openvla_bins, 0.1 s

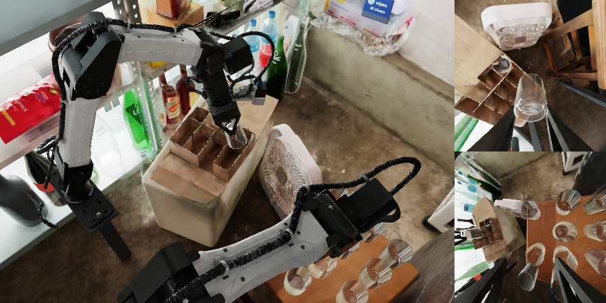R 197 130 740, 19 4 98, 56 82 -14, 75. L 6 -68 963, 26 67 69, 21 66 -72, 45. Camera 960, 0 -56 -83

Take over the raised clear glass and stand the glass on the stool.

125 120 132 137 118 131 205 129 128 124 122 138 120 0
